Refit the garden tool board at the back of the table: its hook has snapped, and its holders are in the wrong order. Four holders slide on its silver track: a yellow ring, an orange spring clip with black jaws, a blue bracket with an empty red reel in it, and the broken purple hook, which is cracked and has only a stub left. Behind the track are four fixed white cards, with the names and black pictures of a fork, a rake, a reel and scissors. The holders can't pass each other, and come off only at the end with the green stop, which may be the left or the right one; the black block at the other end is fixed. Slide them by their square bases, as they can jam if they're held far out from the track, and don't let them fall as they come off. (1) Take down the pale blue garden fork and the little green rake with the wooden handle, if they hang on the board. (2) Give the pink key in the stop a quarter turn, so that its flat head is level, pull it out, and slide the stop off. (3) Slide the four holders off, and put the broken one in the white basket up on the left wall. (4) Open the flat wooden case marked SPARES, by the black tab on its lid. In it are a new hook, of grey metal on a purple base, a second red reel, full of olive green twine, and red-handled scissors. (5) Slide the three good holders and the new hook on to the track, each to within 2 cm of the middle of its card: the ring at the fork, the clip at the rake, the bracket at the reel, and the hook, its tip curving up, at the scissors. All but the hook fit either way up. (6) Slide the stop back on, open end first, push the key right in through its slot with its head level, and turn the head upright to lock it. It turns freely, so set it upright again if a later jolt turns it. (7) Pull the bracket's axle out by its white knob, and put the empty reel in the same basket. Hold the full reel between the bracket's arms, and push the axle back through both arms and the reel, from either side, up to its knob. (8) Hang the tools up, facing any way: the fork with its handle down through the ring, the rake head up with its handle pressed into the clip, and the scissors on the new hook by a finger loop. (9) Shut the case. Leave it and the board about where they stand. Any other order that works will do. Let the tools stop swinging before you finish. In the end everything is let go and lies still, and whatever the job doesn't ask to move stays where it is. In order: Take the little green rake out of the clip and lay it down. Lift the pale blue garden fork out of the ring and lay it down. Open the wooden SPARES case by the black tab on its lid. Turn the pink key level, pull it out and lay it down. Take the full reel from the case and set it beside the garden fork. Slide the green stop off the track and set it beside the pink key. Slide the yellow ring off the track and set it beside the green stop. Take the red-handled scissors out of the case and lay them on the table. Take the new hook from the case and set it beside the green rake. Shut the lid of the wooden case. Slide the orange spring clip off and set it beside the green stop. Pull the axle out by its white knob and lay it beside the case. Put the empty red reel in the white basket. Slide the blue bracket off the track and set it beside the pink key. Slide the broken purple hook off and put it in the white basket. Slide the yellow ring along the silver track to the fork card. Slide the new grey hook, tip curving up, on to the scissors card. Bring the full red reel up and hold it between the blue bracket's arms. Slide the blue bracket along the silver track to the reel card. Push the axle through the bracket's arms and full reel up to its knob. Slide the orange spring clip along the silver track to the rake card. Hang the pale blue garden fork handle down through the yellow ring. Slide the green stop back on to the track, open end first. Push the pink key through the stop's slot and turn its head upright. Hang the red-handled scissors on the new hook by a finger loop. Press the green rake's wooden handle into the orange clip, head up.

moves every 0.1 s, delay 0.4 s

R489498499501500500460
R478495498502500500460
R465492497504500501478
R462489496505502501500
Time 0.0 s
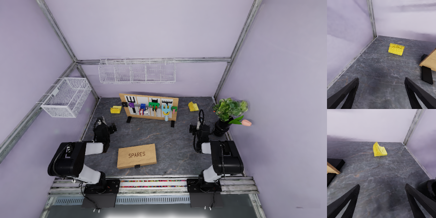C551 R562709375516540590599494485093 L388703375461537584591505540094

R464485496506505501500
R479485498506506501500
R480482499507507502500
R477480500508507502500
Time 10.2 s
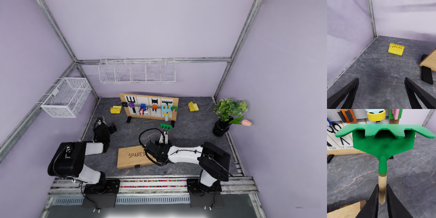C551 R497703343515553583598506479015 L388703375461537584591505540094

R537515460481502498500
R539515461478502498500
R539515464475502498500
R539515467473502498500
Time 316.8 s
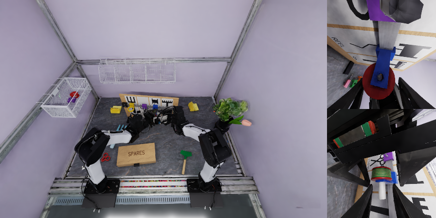C551 R493683387425525562511413548040 L491679384562517576503402519067

R516494487 L484493486
R513495488 L487489488
R511500487 L489491488
R512503487498498498500 L489493487
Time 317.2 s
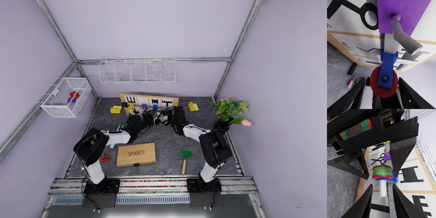C551 R495683386426525562512413548040 L487682383560519577504402522067

R512502487498498498500 L490492488
R511501488 L491492489
R510502487 L491493489
R510503487 L491494489
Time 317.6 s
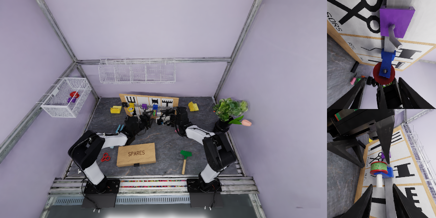C551 R498681385426523563513413547040 L484681380560519578503402522067

R509503488 L492493490
R507504490 L494493492
R505504491 L496494494
R504505491 L496495495
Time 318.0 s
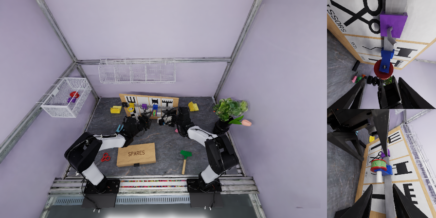C551 R500680383426524563513413547040 L481680378559519578503402522067

R504505492 L496496495
R504504492 L497496496
R503503494 L499497497
R502501496
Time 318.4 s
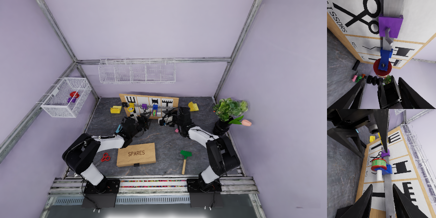C551 R501679382426524563513413548040 L480680377559519578503402521067

R501502498
R501502499
hold
hold
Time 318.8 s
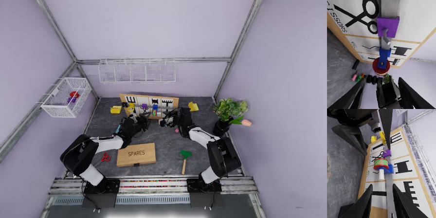C551 R502680381426525562511413548040 L480679376560518578503402521067

hold
hold
R506498497501500501506 L500498496501497500509
R512496494501500501506 L500498493501494501509
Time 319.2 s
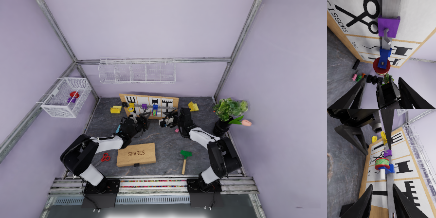C551 R502680380425526562511413549040 L479679376560518578503402521067

R514495493 L499497492500492501505
R509493495 L499498495500492501500
R500498499 L498501503499493501500
R495503501 L498507508498494501500
R492505504 L501508510498495501500
R491505506 L504508511498496501500
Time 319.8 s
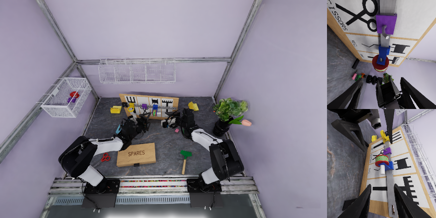C551 R506680379426525563512413548046 L480677373558517580502402519076

R490506508 L507508513498497501500
R489503509 L508505513499497500500
R491499509 L507504511
R493495510 L505504508
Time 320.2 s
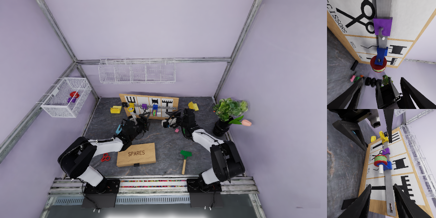C551 R506679379426524562512413548046 L480677374554517582502402519076

R495493509 L504502507
R495493509 L503501506
R495494508 L504501506
R495494508 L503502505
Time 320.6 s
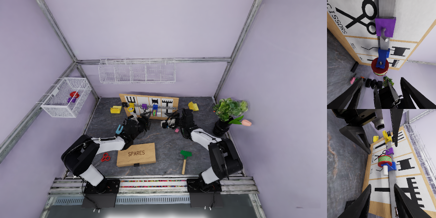C551 R505682379425526561511414550046 L481678376553517583502402519076

R496496506 L501503503
R497498504 L500502501
R499499502
hold
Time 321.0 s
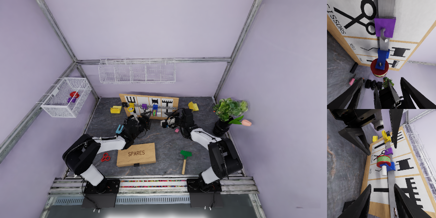C551 R505681380425526561511414549046 L481678377552517583502402519076

hold
hold
hold
R494502505 L505502507
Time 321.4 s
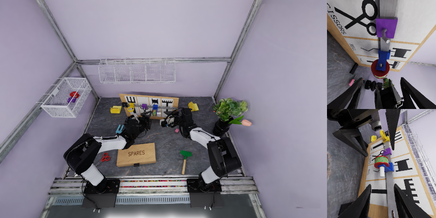C551 R504681381426524562512413548046 L481678378552517584502402520076

R488504509 L508503513
R486505510 L510503515
R491504507 L506502510
R494502506 L504501508
R494501506 L504501507
R493502506 L505502508
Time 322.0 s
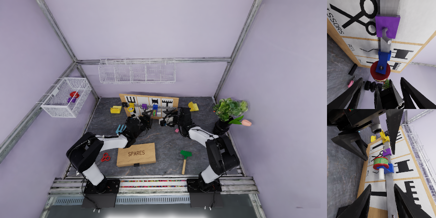C551 R501681383425525562511413548046 L483679380551518584501402520076

R493503506 L505503507
R494503506 L504503507
R494502506 L504503507
R495502504 L504503506
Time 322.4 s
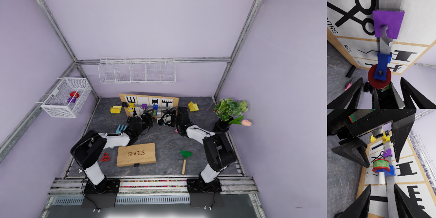C551 R499682385425525562511413548046 L485679383551517584501402519076

R497501503 L502504503
R499501501 L501504501
L500504500
L500504500
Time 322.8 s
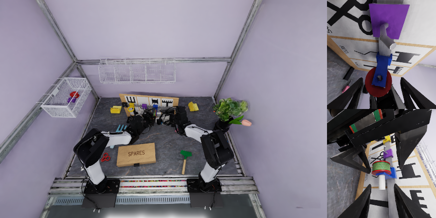C551 R496683387426525562511413548046 L487679386551517584501402519076

R500501500500500500494 L500504500499501501494
R499501500500500500494 L500504500499501501494
R500502500500500500488 L500504500499501501488
R500501500500500500488 L500503500499501501488
R500501500500500500488 L500502500499501501488
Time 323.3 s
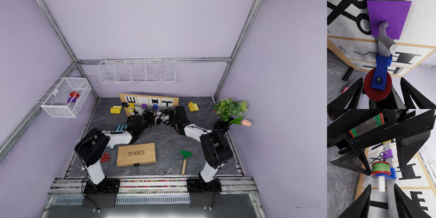C551 R496683387426524562512413548046 L488679386551516584501402519076

R500501500500500500488 L500501500499501501488
R500501499500500500488 L499500500500500501488
R500501499499500500488 L499499500500500500488
R500501499499500500491 L499498501501500500488
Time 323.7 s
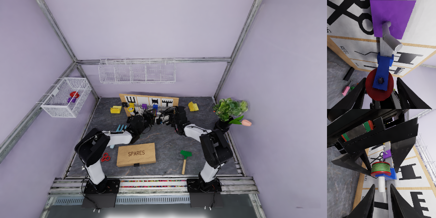C551 R496683387426524562512413548029 L488680386552517584501402520059

R500501499500499500492 L499499500500500500494
R500501499500499500493 L499499500500500500494
R500501499500499500495 L499499500501500500494
R500501499500499500504 L499499500501500500504
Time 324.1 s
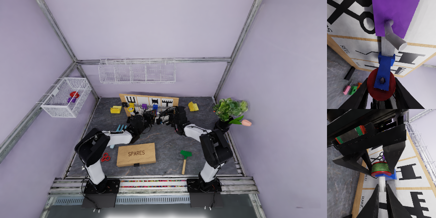C551 R496683387426524562512413548013 L488680386552518583502402520048

hold
hold
hold
hold
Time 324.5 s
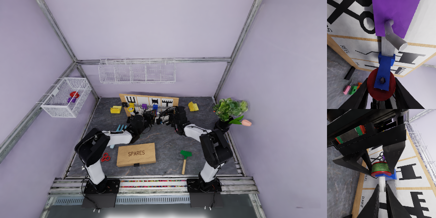C551 R496683387426524562512413548013 L488680386552518583502402520048

hold
R497500500
R495500500 L500499500
R492500500
R490500501
R491500501 L501500499
R491500500 L502500499
R491500501 L502500499
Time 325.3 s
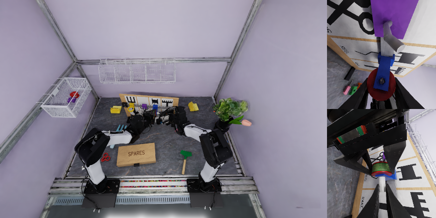C551 R496683387425524562512413548013 L488680386552518583502402520048

R492500501 L503500498
R492500501 L503500498
R491500500 L504500498
R492500500 L503500499
R492500501 L503500499
R492500500 L503500499
R492500501 L503500499
R492500501 L502500499
R492500501 L503500499
R493500500 L503500499
R493500500 L502500499
R493500500 L502500499
R493500500 L502500499
R493500500 L502500499
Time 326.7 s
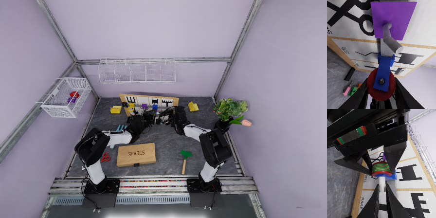C551 R495683388425524562512413548013 L487680386551518584502402520048

R493500500 L502500499
R493500500 L502500499
R493500500 L502500499
R497500500 L501500500
R501500499 L500500501
R500500499500500500528 L500500501500500500521
R500500498500500500528 L500500501500500500521
R500500499500500500517 L499501501500500500513
L498502501
L497503501
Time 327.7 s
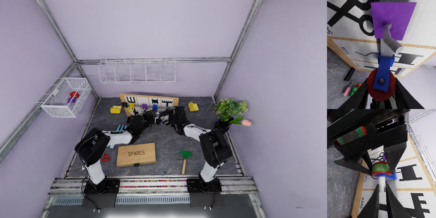C551 R495683388425524562512413548013 L487680386551518584502402520048

R502500500 L497504501
R509497495 L491503492
R514496491 L487502485
R518494487 L484500480
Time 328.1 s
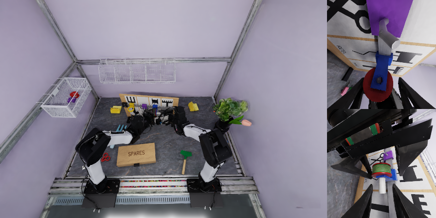C551 R495683387425524561512413548040 L488679386552516584501402518068

R515490489 L488491485
R514489491 L490487487
R513493491 L490490488
R513497491 L489492487
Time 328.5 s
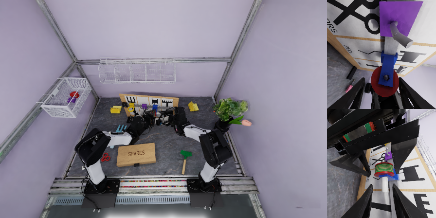C551 R495685386424525561511413549040 L487682385552518584502402520068

R513496492 L490491488
R512495492 L491490490
R512496491 L491491490
R512496491 L491492490
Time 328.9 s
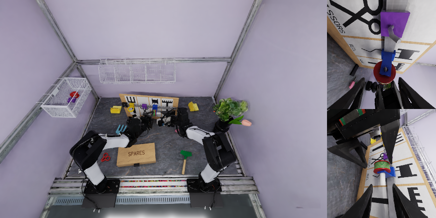C551 R498682383424523561512413548040 L484681380552519583503402520068

R510497492 L492492491
R508498494 L494492493
R507499495 L495492496
R507500496 L495494496
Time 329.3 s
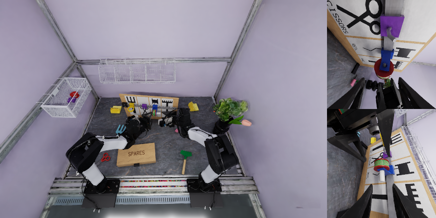C551 R500681382424523561512413547040 L482681378552518583503402520068

R507500497 L496494496
R505499497 L496494496
R502499498 L497494498
L497497499
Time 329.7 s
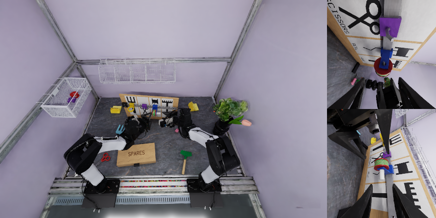C551 R501681381424523561512413548040 L481680377552518583502402520068

L498502500
L498503500
L499502500
hold
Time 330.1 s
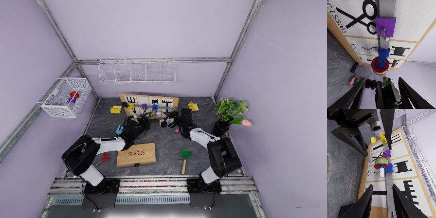C551 R503680380425523561512413548040 L481678376552516584501402518068

hold
hold
hold
R503504498494504503538 L492502500499502503525
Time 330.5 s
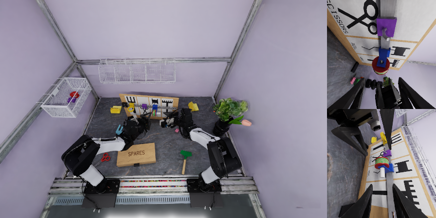C551 R503680380425524561511413548040 L481678376552517584502402519068

R507509496487509505538 L484505500497504507525
R509512494482512507520 L472510499496508512512
R510511495480514508500 L466515497495513516500
R509509497483512507500 L475518494495513514500
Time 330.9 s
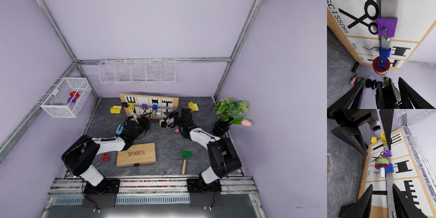C551 R503681380425524561512413548049 L480679376552518583502402519074

R508511497483512507500 L477522491493516516500
R508513496481513507500 L478525489492518517500
R506512496484511506500 L481520490493516515500
R506512495483511507500 L477517492494516515500
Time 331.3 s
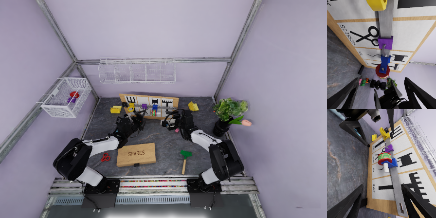C551 R506684377429529565521421558078 L469679377552524582511403522092

R507513495482512508500 L477515491494518516500
R506511495484511507500 L481508494496516513500
R507511495484512507500 L477508494496517514500
R507511495483513507500 L476510492495519515500
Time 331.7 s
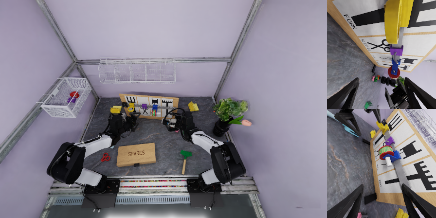C551 R508687374434535567532433567078 L458686376555539574528408527092

R506510496485511506500 L478509494496516513500
R507511496485512507500 L475513493495516514500
R509512496484514507500 L474521491492518515500
R508510496486512506500 L477520492492516513500
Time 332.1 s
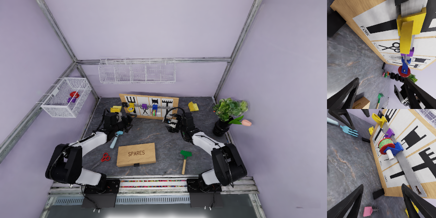C551 R510690372439541568543445572078 L448690374557551565544415528092

R509509497485514507500 L474519492492517514500
R510510497483516508500 L475520489491519516500
R513512496481518509500 L474519491490520518500
R514513496481520509500 L475519490489520519500
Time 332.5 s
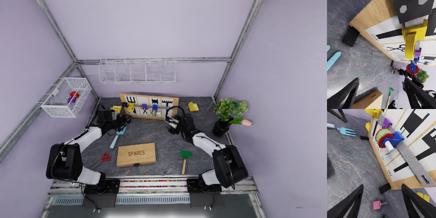C551 R512693369444547568554459573078 L436693374555561556559423525092

R516512497481521509500 L482519488489520520500
R517512498481522509500 L485519487488519521500
R518512499481523509500 L488518487487519522500
R518510500482523509500 L489517488487518522500
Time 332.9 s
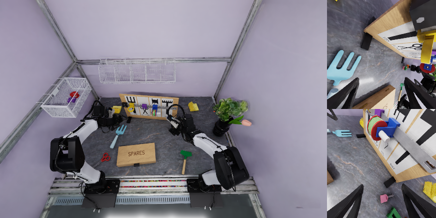C551 R514695366449553568567474570078 L426696374551573545574436520092

R520508502483524509500 L490516489487518522500
R520505504484525508500 L490516488487518522500
R519502505485525508500 L488516489487518523500
R519500506486525508500 L487516489487517523500
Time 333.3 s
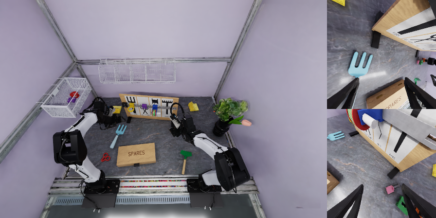C551 R516699363458562566580493559078 L420699373541585531588454510092

R520502506486525508500 L486515489487517523500
R520504506485525508500 L486514489487517523500
R520505505485525508500 L486516490487516522500
R519507505484525507500 L486518490487515521500
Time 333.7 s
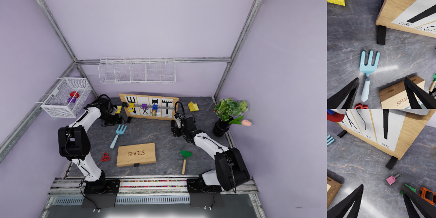C551 R520701361466571562591508540078 L416700372526595519596474497092

R519509504483525507500 L489525491489511515500
R519510503483525507500 L492530493492507510500
R520510503483525507500 L495524494494503506500
R520510502483524507500 L497519494495502504500
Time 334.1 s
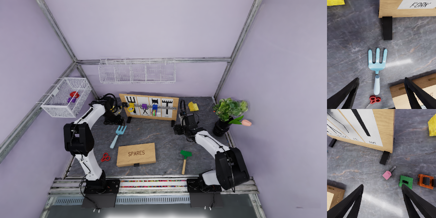C551 R524701362474577559597520517078 L412702371508599509598494483092

R519510502483524506500 L499513496495501502500
R519509501484524506500 L500511496495501502500
R518509501484524506500 L500511495495501501500
R519509501484524506500 L501511495495501501500
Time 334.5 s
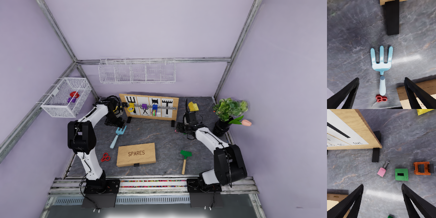C551 R528703362480584550596528491078 L410707370499600505597502477092

R518508502484525505500 L501510495495501501500
R517507501484525505500 L501506496496501501500
R516506502484525504500 L500502497
R517506502484525503500 L500499498
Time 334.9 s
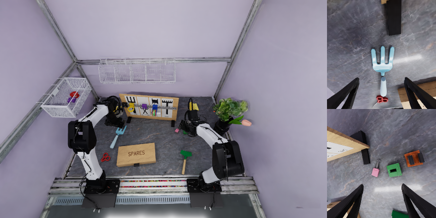C551 R532704363485590541588531465078 L409708371498600505597503476092

R518506502485526502500 L500497500
R519505501485526502500 L500497501
R519504501485527501500 L500497502
R519504502485527500500 L500497503
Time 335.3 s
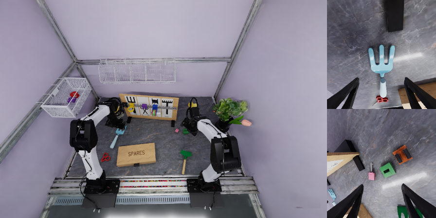C551 R536704365487594531576530442078 L409711369497600500597503475092

R518503503485527498500 L500498502
R518503502484527498500
R518502502484528497500
R519502501484528497500
